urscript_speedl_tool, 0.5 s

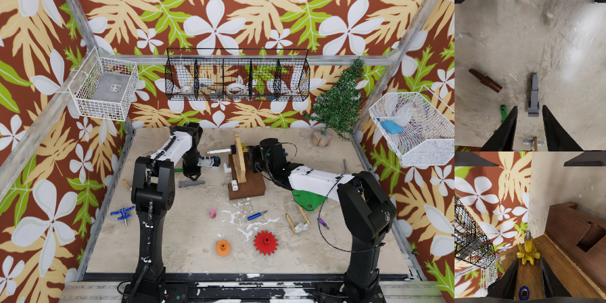R 90 720 604, -38 46 80, 8 88 -47, 34. L -136 812 556, 2 100 3, 9 3 -100, 35. Camera 874, 0 77 64, 100 0 0

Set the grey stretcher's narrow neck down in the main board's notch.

speedl(in_tool([0.000, 0.000, 0.000, 0.00, 0.00, 0.00]), a=5) # right
rq_move(157) # right
speedl(in_tool([0.000, -0.001, 0.005, 0.00, -0.01, 0.00]), a=5) # left
rq_move(161) # left
